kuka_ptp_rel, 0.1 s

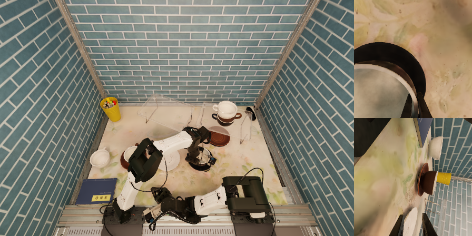R joints 90 112 49 33 35 -73, 95 165 74, 57 72 -40, 25 32 91, 27. L joints -50 123 98 -59 17 69, 241 -62 65, -16 -26 -95, -86 51 0, 8. Camera -132 57 892, 65 -1 -76, -1 -100 0

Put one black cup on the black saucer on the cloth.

R: GRIP(27.8)
L: GRIP(0.0)
